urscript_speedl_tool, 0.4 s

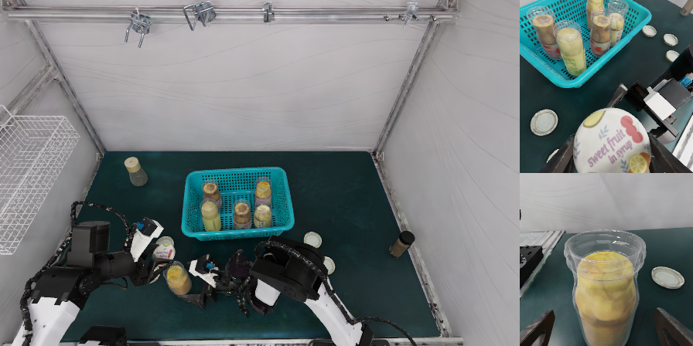R -199 831 309, -99 12 9, 9 2 100, 91. L -241 702 323, 61 62 49, 70 -12 -71, 58. Camera 895, 1 76 65, 100 -1 0

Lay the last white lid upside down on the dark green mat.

speedl(in_tool([0.120, -0.006, -0.082, -0.09, -0.05, 0.05]), a=5) # right
rq_move(5) # right
speedl(in_tool([0.082, 0.008, -0.012, -0.16, 0.25, -0.58]), a=5) # left
rq_move(151) # left
